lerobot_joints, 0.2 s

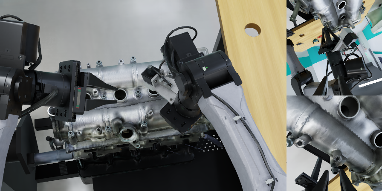R joints 23 102 109 -89 0 -25, 317 -96 221, 11 5 -99, 73 -68 4, 20. L joints -8 92 113 -83 56 -94, 299 51 371, 15 -85 -51, 91 -8 40, 19. Camera 0 2 987, 44 -2 -90, -1 -100 1
{"right_j1.pos": 22.6, "right_j2.pos": 102.1, "right_j3.pos": 108.9, "right_j4.pos": -89.3, "right_j5.pos": 0.3, "right_j6.pos": -24.9, "right_grip.pos": 22, "left_j1.pos": -7.5, "left_j2.pos": 92.1, "left_j3.pos": 112.6, "left_j4.pos": -82.7, "left_j5.pos": 55.7, "left_j6.pos": -94.5, "left_grip.pos": 21}

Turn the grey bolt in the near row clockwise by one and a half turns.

{"right_j1.pos": 22.4, "right_j2.pos": 102.1, "right_j3.pos": 107.7, "right_j4.pos": -88.5, "right_j5.pos": 0.3, "right_j6.pos": -26.1, "right_grip.pos": 22, "left_j1.pos": -7.5, "left_j2.pos": 92.1, "left_j3.pos": 112.6, "left_j4.pos": -82.7, "left_j5.pos": 55.7, "left_j6.pos": -94.5, "left_grip.pos": 22}
